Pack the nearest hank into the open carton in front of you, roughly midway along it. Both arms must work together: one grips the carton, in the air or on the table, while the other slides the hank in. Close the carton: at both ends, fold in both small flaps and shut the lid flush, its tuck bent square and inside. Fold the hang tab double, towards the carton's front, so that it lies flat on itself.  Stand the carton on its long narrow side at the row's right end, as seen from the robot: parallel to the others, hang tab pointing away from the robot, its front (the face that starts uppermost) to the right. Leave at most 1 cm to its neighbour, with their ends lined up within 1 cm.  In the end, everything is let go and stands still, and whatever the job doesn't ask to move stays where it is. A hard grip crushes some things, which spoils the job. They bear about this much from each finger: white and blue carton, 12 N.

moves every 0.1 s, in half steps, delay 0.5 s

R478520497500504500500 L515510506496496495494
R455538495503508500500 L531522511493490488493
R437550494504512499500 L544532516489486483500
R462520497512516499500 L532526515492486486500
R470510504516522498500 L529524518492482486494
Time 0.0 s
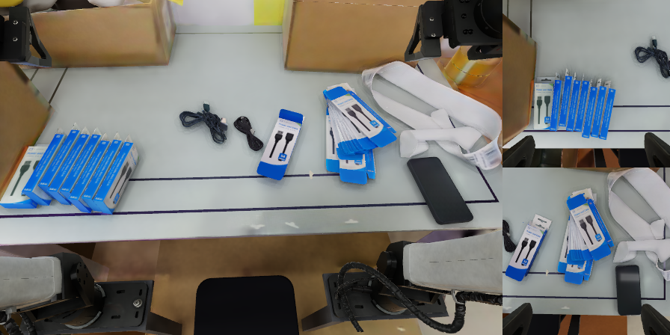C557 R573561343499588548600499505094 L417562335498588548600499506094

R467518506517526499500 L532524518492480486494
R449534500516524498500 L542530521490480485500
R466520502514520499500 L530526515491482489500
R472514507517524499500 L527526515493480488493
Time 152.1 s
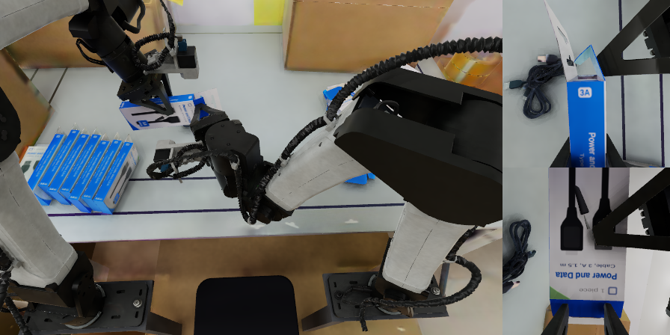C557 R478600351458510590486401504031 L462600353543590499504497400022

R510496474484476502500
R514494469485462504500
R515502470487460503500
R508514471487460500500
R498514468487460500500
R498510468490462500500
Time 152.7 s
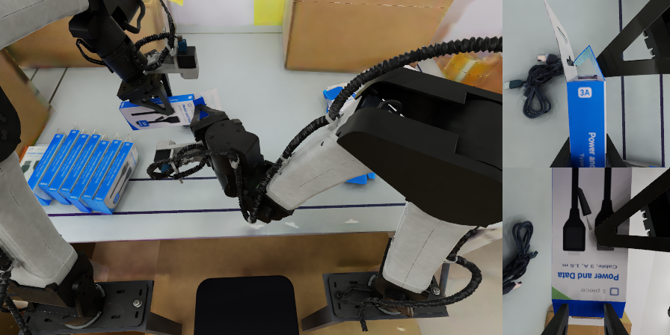C557 R478600350455512589486401506031 L462601353543591499504497400022

R499506470491464502500
R500506472491464502500
R500506472493464501500
R500504472493464501500
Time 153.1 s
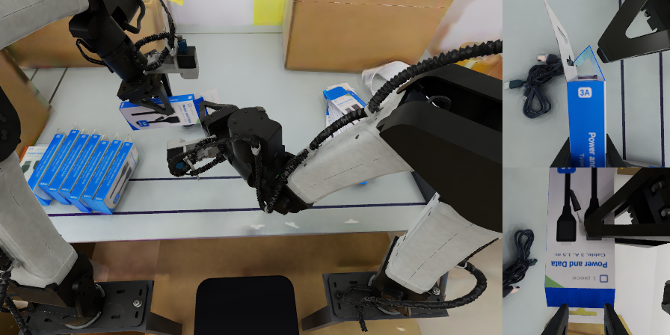C557 R479599350440514578487401508031 L462601353543591499504497400022

R500502472493462501500
R499502473493462501500
R497504474493462501500
R494502477493462501500
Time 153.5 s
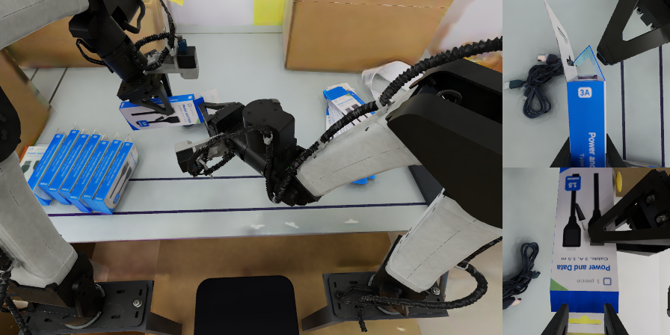C557 R479599350429515568488401509031 L462601353543591499504497400022

R491504482494470499500
R489504489496480498500
R489510489495486497500
R491516489493492495500
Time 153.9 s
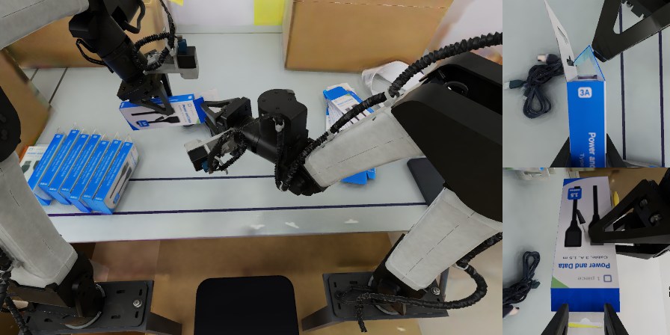C557 R480599350419515557488401509031 L462601353543591499504497400022

R497516490493494495500
R498516491493496495500
R498516491493498495500
R499516493493498495500
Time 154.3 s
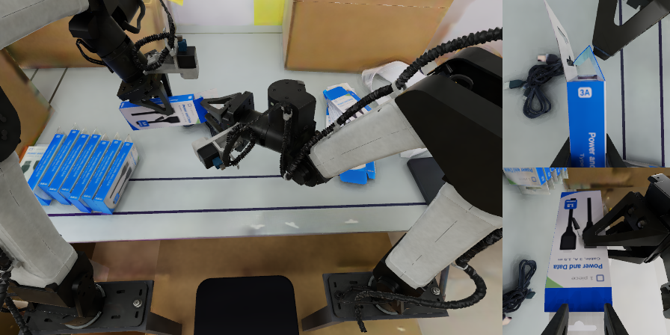C557 R479598350414513549489401508031 L462601353543591499504497400022

R498514494495498497500
R498508494
R499504496
R499502496
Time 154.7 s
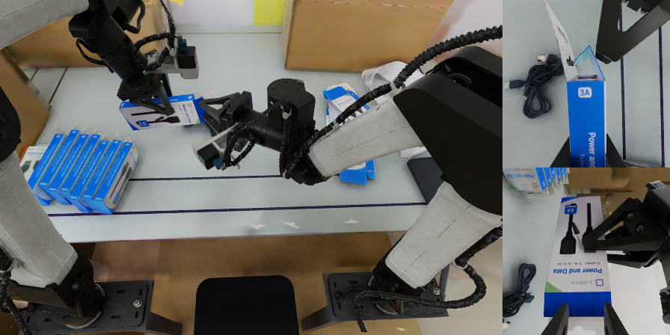C557 R479598350414514548488401508031 L462601353543591499504497400022

hold
hold
hold
R496500501
